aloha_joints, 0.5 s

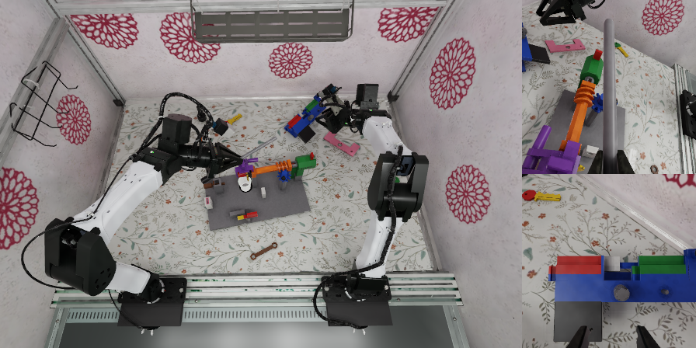R joints -4 125 98 -24 -37 -35, 553 -242 140, 55 57 -61, 71 -70 -1, 31. L joints -20 91 69 -22 53 14, 325 37 243, 13 -90 -42, -89 -29 35, 10. Camera -42 -35 905, 44 1 -90, -1 -100 -2
[-0.356, 1.583, 1.205, -0.383, 0.922, 0.240, 0.10, -0.077, 2.179, 1.712, -0.419, -0.653, -0.616, 0.33]

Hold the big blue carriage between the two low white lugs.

[-0.356, 1.583, 1.205, -0.383, 0.922, 0.240, 0.00, -0.076, 2.252, 1.747, -0.411, -0.644, -0.639, 0.34]
